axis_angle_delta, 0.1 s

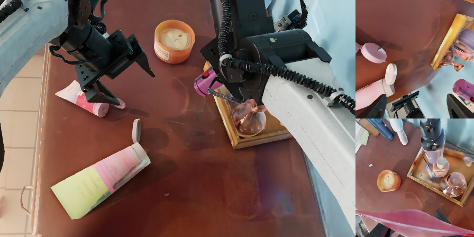R 392 -195 195, 59 -24 -77, -71 -61 -35, 55. L 397 -27 115, -10 -63 -77, 39 -74 55, 79. Camera 7 6 699, 48 -17 -86, -8 -99 15

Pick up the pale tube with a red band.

right position: 1.9 -1.7 -1.5; rotation: -0.57 0.27 -0.78 14.3; gripper: 4.7
left position: 1.4 3.4 -1.8; rotation: 0.81 0.22 0.54 17.3; gripper: 7.9
